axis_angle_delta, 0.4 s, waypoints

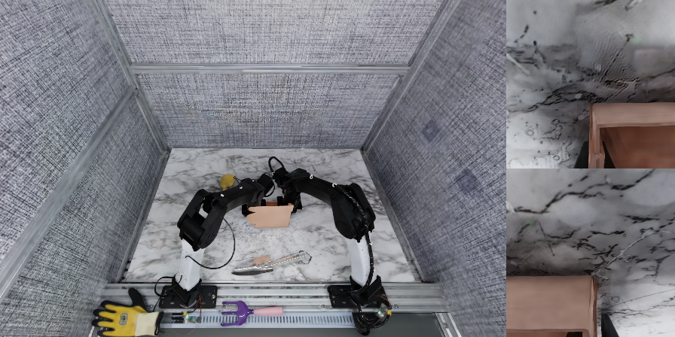R 325 -80 15, -7 3 -100, 2 -100 -3, 15. L 322 66 16, 13 -2 -99, 2 -100 3, 7. Camera -124 72 881, 64 0 -77, 0 -100 0

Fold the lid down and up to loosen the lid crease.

right position: 0.0 0.0 -0.3; rotation: 0.42 -0.16 0.89 0.5; gripper: 1.6
left position: -0.1 -0.2 0.4; rotation: -0.85 0.51 -0.11 0.6; gripper: 0.5
